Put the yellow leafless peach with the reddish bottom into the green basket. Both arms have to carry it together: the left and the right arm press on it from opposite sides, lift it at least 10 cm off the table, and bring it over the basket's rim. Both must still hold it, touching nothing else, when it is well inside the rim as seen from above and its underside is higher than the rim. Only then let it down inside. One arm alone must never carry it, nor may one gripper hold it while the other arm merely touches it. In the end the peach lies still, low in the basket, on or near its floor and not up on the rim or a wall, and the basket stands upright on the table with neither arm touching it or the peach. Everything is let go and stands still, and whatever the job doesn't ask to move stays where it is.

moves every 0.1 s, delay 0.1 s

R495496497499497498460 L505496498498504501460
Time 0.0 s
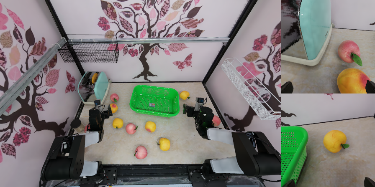C550 R588676369498532595600509499095 L429675363484529594599500517095

R491492494499494497460 L511493497497508502460
R485486489498490494469 L519486495495514503470
R478482487497486493490 L526480494494519504490
R470483482495482490495 L535477493491524505495
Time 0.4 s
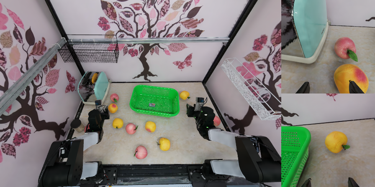C550 R587673368495532595600506503049 L431674361489532594599502511049

R465484480494479489500 L541479491488529506500
R461485478493476487500 L546486487485533507500
R460486477492475486500 L549492483483535507500
R459491475491474485500 L552498479481537507500
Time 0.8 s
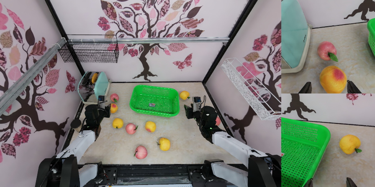C550 R578667362483535592598498519047 L439665361507537592599506490047

R459495473491473485500 L554499477481538507500
R460500471491473484500 L554500475482539507500
R461501470491473485500 L554504474482539507500
R461503470492473485500 L553511472481539507500
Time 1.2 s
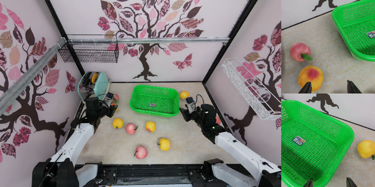C550 R565664355465545582588485546047 L454661357536554576587509452047

R461503470493474485500 L551512471482538506500
R461507470493474485500 L550513471482538506500
R462508470493474485500 L548513471483538506500
R464512471493474486500 L548515470483538505500
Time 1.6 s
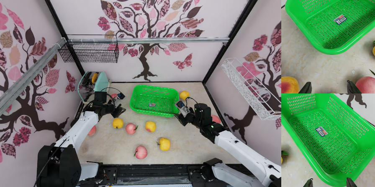C550 R553665346453556568570476568047 L469665353554569549564504424047

R465516471493474486500 L546517469483537505500
R465521471493474486500 L545520468483537504500
R464522471494474486500 L543521468483536504500
R467522473495476488500 L539521469484534504500
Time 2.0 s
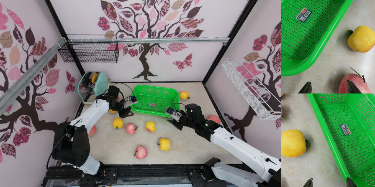C550 R543670339447566554550473582047 L482670350560577521537496407047

R470520476495478489500 L536520470485532503500
R475517480496481491500 L530516473486527502500
R477515483497483492500 L525514474487523501500
R482511486498486494500 L518510477488518501500
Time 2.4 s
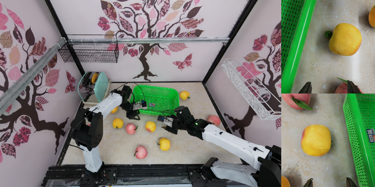C550 R533679331446576536524473593047 L495679345556582490504485401047

R485509489498489495500 L514506479490515500500
R491503493498493497500 L509501483491510499500
R494499496499496499500 L505498485493506498500
R497497498 L503495488494503498500
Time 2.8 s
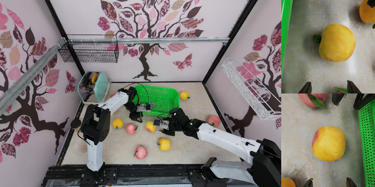C550 R529682328446579530514473595047 L499683343552583479492480402047

R497497498 L503495489494502498500
R497497498 L503495489494501498500
R497497498 L503495490494501498500
R497497498 L503496491495501498500
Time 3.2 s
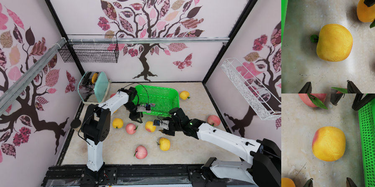C550 R529682328446579530514473595047 L499683342552582477490479403047

R498498497 L503497494496501499500
R499500497 L502499496
R500502497
hold
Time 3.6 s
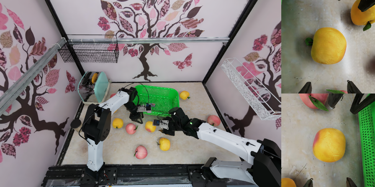C550 R528681328446579529513473595047 L500682340553581473489475404047

hold
hold
hold
R500513505 L500513499
R500525511 L502525496
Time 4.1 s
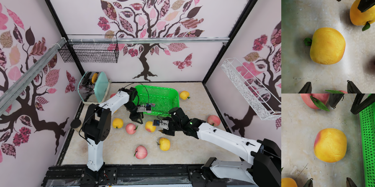C550 R528682327446579528512474596047 L500682340553580473489475404046

R500535515 L503537494
R501537514 L504539494
R500527513 L505532498
R496519513503500502500 L506525500503498499500
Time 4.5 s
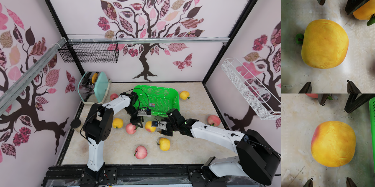C550 R528692330447581526511477597047 L500691337552580471488473405046

R494514512504500503500 L508521501503498499500
R495514510503500502500 L508519499
R497513508 L507517500
R499509505 L504512500
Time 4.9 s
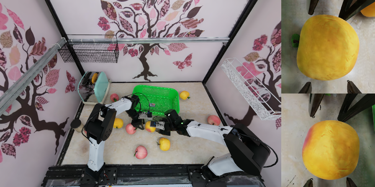C550 R526697333446580527510475596047 L502697336552581472487475404046

R498506503 L505509500
R496504502 L506506499
R495505501 L508506498
R494504502 L508507497
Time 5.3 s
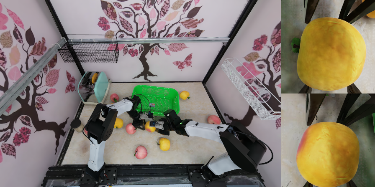C550 R525699334446580527510474596047 L504698336553581473487476404046

R492502503 L508507498
R492500503 L508506499
R492499503 L507506499
R492497503 L506505499
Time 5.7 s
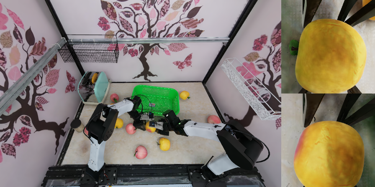C550 R525700334447581527511475596047 L505698335552581473489475404046

R492496503501501503500 L506505500
R492496502501501503500 L506505500
R492496502501500503500 L506505500
R492496502502500503500 L505504500
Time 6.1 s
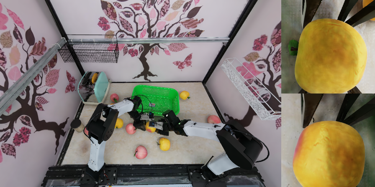C550 R525701334448581527511475596047 L505699335552581472490474404046

R492496503502500503500 L505503500
R493495503502499503500 L505502501
R493495503502499503500 L505501501
R493495502502499503500 L505500501
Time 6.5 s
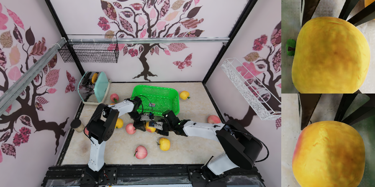C550 R525701334448581528512475596047 L505700335551581472491473404046

R493495503502499503500 L505499502
R493495502502499503500 L504499502
R493495502502499503500 L504499502
R493495502502499503500 L504498502
R494495502502498503500 L504498502
R494495502502498503500 L504498502
R494495502502498503500 L504498502
R495494501501498502500 L504496501
R496493500 L503494500500501498500
R497489500 L502490499
R498486499500498501500 L501487499
R498481498 L501481499
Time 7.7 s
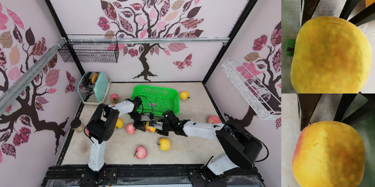C550 R524701334449581528513475596047 L505700335551581472491473404046

R498477498 L501476498
R498471499 L501470500
R498467501502498502500 L501465502
R498464502504498503500 L501459504503499497500
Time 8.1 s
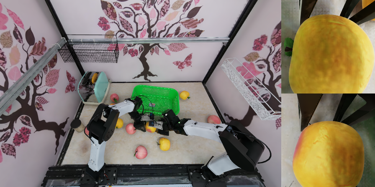C550 R525698333450583526512477597047 L505699333550581471490471405046

R498463502505498503500 L501456504504499497500
R498462503506498503500 L501454504506499497500
R498461503506497502500 L500454504506498497500
R498461502507497501500 L500453503507498497500
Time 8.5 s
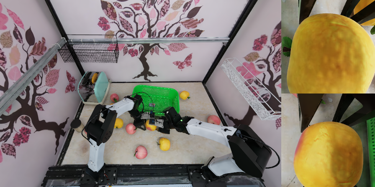C550 R525691333449582527512476596047 L505692334550582472491472404046

R498461502507497501500 L500453503507498497500
R499460502507497502500 L500453502507498497500
R499461501507497502500 L501453502507498497500
R499461501507497502500 L501454501506498497500
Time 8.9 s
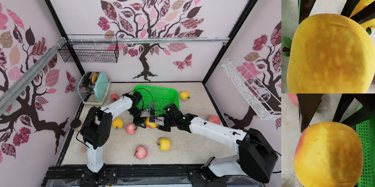C550 R524684334450581529510472596047 L505685334551582475492476403046

R499461501506497502500 L501454501506498497500
R498464501506497502500 L500457501505499497500
R497466500505497503500 L500459500505499497500
R496469501505498504500 L501463501505500497500
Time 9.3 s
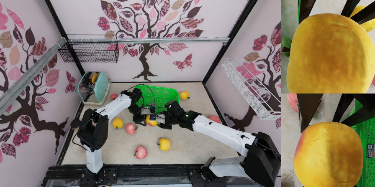C550 R525675335450580531509469595047 L505676335552583479493480402046

R495471501505497504500 L502466501505500496500
R495476501505498504500 L502471501505500496500
R495479500505498504500 L502474501504500496500
R495481500505498505500 L502476501504500496500
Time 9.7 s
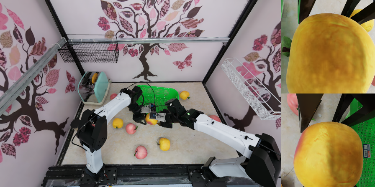C550 R525672335450580532509468594047 L505673335551583480493481402046

R496482500505498505500 L502476501504500496500
R496482500504498505500 L503477501504500496500
R496483500504498504500 L503477501504500496500
R496485500504498504500 L502480501504500496500
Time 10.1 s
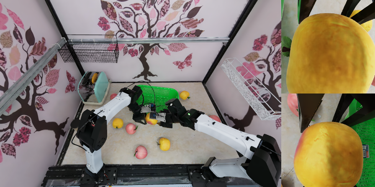C550 R524670335449579533509467594047 L505672335552583480493481402046

R496490501502498503500 L502485501503500496500
R496496500 L502492501502500497500
R496500500 L502497501
R497502500 L503498501
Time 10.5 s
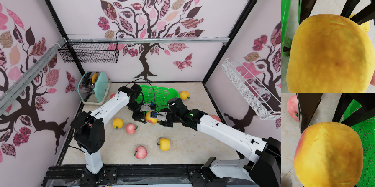C550 R524666335447577535509464593047 L505668335553583483493484402046

R497502500 L503498501
R497502500 L503498501
R497501500 L502498501
R497501500 L502498501
R497502500 L503498501
R497502500 L503498501
R497502500 L502498501
R497502500 L502498501
R497502500 L503498500
R497500504502497501500 L503497505502499498500
R497498508504496500500 L504497510505499498500
R497496514507495500500 L506495516507498498500
R496494518508495501500 L506494520509497498500
R496493522510494501500 L507492524511497498500
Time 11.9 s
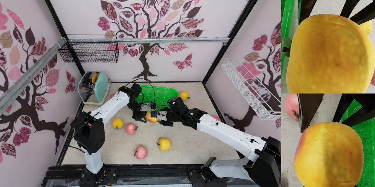C550 R525666337447576537507461592047 L505667337553583486494487401046

R496493524511494501500 L508493526512496498500
R496491526512493501500 L508492529513496498500
R496491527513493501500 L509492531514496497500
R496491530514493502500 L509492533515496497500
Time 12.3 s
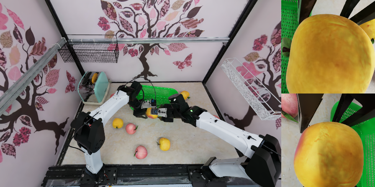C550 R525664345447573542504452588047 L506665343554584496498497400046

R497491531514492502500 L510493535515496498500
R497492533514492502500 L510494536514496498500
R498494534513493502500 L511495537514497499500
R499499534512493501500 L512501537512498499500
